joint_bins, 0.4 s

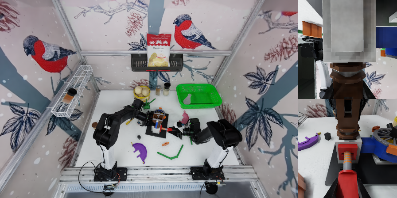R joints 12 105 22 50 -60 -30, 276 -99 57, 24 94 -26, 97 -24 2, 28. L joints -23 109 72 -31 65 -113, 302 14 129, -21 -89 -40, 97 -23 0, 36. Camera -127 74 901, 65 -1 -76, -1 -100 1

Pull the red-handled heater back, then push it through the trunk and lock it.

133 129 130 132 132 133 0 128 128 128 128 128 128 0
